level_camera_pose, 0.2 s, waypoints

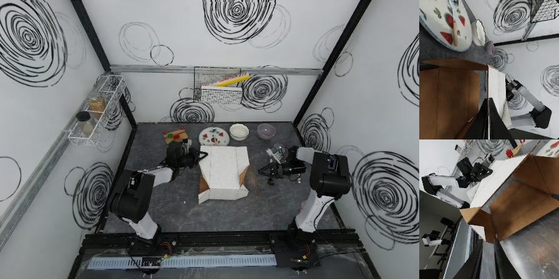R 262 737 417, -97 23 -2, 17 76 63, 20. L -7 730 508, 83 28 48, 31 -95 1, 3. Camera 884, 2 77 64, 100 -2 0
R566684354403523498517576563020 L498682377583528548531405501003

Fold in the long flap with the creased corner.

R565676360405532498519562576012 L498682377583528548531405501000
